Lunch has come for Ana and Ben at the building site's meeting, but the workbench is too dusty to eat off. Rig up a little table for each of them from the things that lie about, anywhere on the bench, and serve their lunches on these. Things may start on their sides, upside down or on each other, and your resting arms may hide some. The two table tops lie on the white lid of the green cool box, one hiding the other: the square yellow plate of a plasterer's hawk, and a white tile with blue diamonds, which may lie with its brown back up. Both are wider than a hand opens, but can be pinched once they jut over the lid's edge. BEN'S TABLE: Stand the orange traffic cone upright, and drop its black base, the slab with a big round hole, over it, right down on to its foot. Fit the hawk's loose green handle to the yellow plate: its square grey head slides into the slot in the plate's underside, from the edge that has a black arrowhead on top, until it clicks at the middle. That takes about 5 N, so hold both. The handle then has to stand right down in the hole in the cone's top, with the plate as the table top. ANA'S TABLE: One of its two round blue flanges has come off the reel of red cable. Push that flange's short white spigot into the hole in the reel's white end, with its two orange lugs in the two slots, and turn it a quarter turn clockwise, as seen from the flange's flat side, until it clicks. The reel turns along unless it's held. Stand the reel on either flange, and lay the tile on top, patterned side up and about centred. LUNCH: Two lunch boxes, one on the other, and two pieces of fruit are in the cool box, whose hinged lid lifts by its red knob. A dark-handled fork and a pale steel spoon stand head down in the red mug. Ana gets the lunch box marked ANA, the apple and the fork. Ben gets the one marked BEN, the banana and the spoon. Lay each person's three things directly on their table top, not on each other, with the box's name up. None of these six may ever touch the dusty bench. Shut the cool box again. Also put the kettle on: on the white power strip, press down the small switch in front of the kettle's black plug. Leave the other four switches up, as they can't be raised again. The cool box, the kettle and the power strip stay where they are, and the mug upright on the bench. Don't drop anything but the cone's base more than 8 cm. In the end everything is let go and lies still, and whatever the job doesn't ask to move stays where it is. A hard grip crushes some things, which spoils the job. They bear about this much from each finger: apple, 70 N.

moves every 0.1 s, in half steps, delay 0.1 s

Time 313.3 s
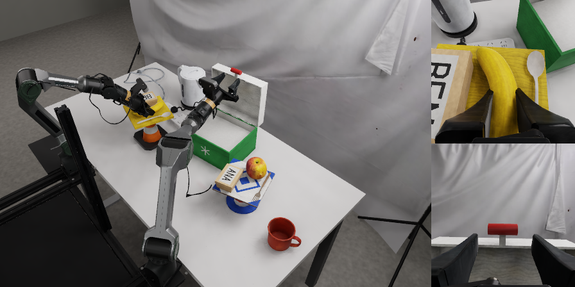C542 R513678541560471575578500437064 L431718540556575535553500415025

R496504500
hold
hold
hold
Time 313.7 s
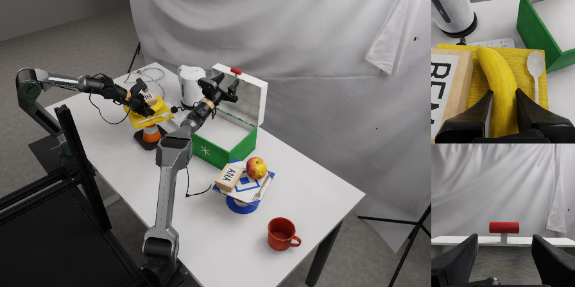C542 R513678541560471574578500437064 L431718540556575535553500415025

hold
R514494516 L500502500500502502514
R527486535 L500502500500502502511
R535480547 L488482494500502502507
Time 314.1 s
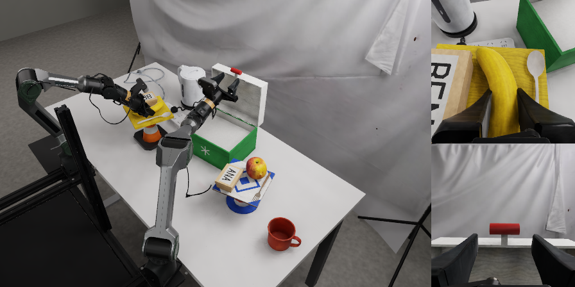C542 R513677543560470574578501437064 L431719540556576534552501414036

R543482547 L476454485
R535492531 L472428483
R522500515 L476410483
R512504504496500500470 L479404481504500492500
